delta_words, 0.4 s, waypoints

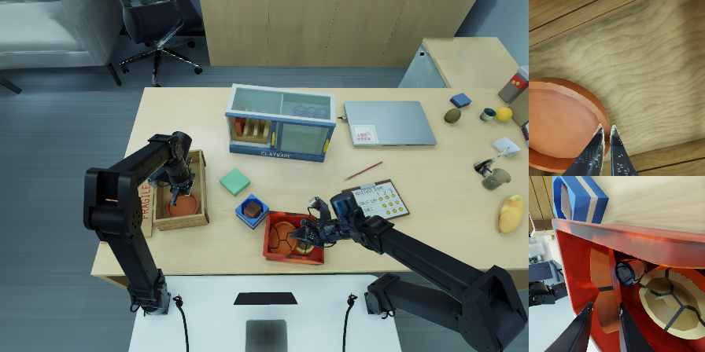R 110 792 278, -76 65 7, 65 76 -8, 25. L -237 836 446, 0 100 0, 17 0 99, 7. Camera 866, 2 85 52, 100 -2 0

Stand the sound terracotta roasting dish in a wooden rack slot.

R right 15 up 15 near 5 tipaway 0 close 1 L right 10 up 80 tipaway 0 close 7
